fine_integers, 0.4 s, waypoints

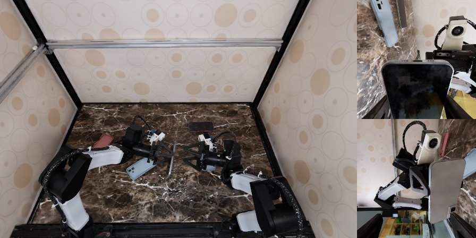R 257 -99 205, 19 98 -2, 0 -2 -100, 94. L 279 -24 148, -13 -96 -26, -11 -25 96, 71. Camera -130 -54 900, 64 -2 -77, -1 -100 1
25658,-9920,20507,-15867,1544,-1503,9392,27937,-2363,14768,18232,-1911,-482,7094

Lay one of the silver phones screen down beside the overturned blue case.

25033,-9410,19822,-15797,1605,-1364,9460,28873,-2101,18765,16467,-814,-27,5223
